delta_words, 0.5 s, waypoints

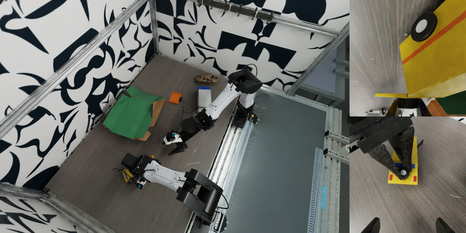R -34 853 307, -76 49 -42, -48 -1 88, 64. L -114 876 248, 5 87 49, -93 -14 34, 23. Camera 944, 0 87 50, 100 0 0

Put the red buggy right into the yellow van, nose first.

R right 9 down 10 away 5 tipaway 1 tipright 2 open 1 L left 13 up 5 ccw 1 tipleft 5 close 14
